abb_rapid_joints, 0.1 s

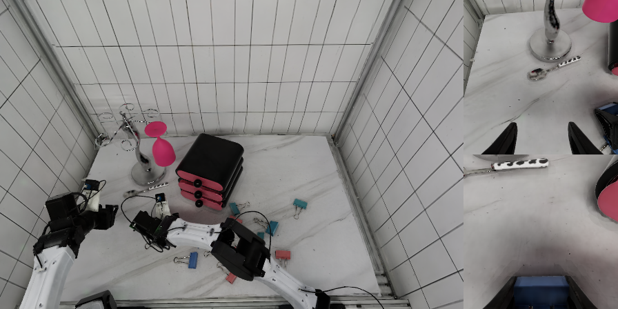R joints 66 142 112 -32 33 46, 318 179 14, 66 13 -74, 20 -98 0, 49. L joints 18 56 38 -26 17 15, 294 347 155, 75 -7 -65, -9 -100 1, 55. Camera -115 -57 901, 65 -1 -76, -1 -100 0
T_ROB_R: MoveAbsJ [65.7,142.3,111.6,-31.6,33.4,45.7], vmax, fine, tool0;
T_ROB_R: g_MoveTo 49.2;
T_ROB_L: MoveAbsJ [17.6,55.6,38.0,-25.7,17.1,15.2], vmax, fine, tool0;
T_ROB_L: g_MoveTo 55.3;

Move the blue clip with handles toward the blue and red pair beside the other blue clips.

T_ROB_R: MoveAbsJ [65.8,142.7,113.3,-34.5,33.2,46.0], vmax, fine, tool0;
T_ROB_R: g_MoveTo 6.0;
T_ROB_L: g_MoveTo 56.5;
